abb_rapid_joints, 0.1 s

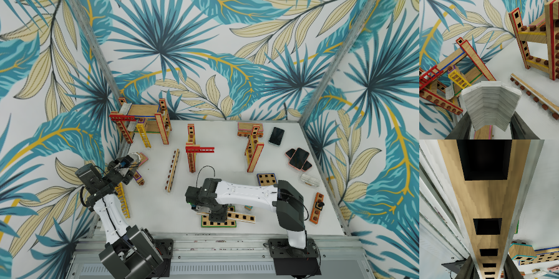R joints 72 115 92 -81 6 -8, 118 -4 89, 1 -25 -97, 99 -16 5, 31. L joints 43 60 38 -10 64 58, 298 373 235, 88 -40 -25, -47 -75 -47, 43. Camera -114 65 896, 62 -2 -78, -1 -100 2
T_ROB_R: MoveAbsJ [72.0,114.6,92.2,-81.2,6.3,-7.9], vmax, fine, tool0;
T_ROB_R: g_MoveTo 31.0;
T_ROB_L: MoveAbsJ [42.5,59.8,38.3,-10.2,63.6,58.0], vmax, fine, tool0;
T_ROB_L: g_MoveTo 43.2;

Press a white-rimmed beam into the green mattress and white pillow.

T_ROB_R: MoveAbsJ [71.2,118.3,91.4,-75.9,6.7,-16.1], vmax, fine, tool0;
T_ROB_R: g_MoveTo 0.0;
T_ROB_L: g_MoveTo 0.0;
